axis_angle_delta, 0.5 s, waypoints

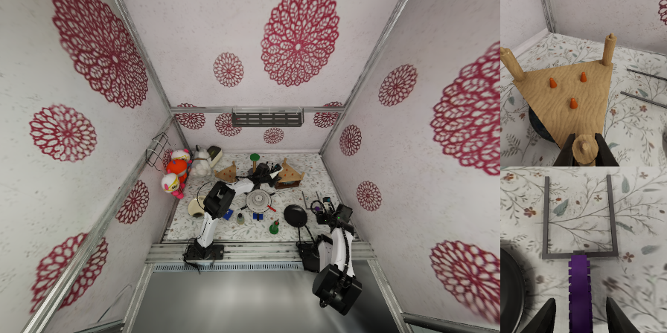R 183 -367 60, 60 -3 -80, -5 -100 0, 45. L 404 -137 138, 35 -84 -41, -92 -38 -1, 18. Camera -129 58 897, 64 0 -77, -1 -100 -1

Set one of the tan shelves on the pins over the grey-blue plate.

right position: -0.7 0.2 1.0; rotation: -0.05 0.64 0.76 1.8; gripper: 4.6
left position: 0.0 0.0 0.3; rotation: -0.59 -0.80 0.05 0.3; gripper: 0.5
